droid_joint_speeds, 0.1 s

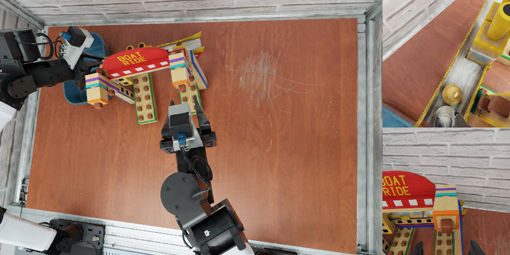R joints 37 80 51 19 22 7, 399 -91 284, 96 24 -17, 23 -97 -7, 44. L joints -4 121 104 -36 28 33, 532 177 169, 49 -51 -71, -73 -68 -1, 14. Camera 318 -181 696, 9 17 -98, 7 -98 -17

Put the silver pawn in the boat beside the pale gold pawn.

[0.00, 0.00, 0.00, 0.00, 0.00, 0.00, 0.53, 0.01, 0.01, -0.01, 0.01, 0.00, 0.00, 1.00]
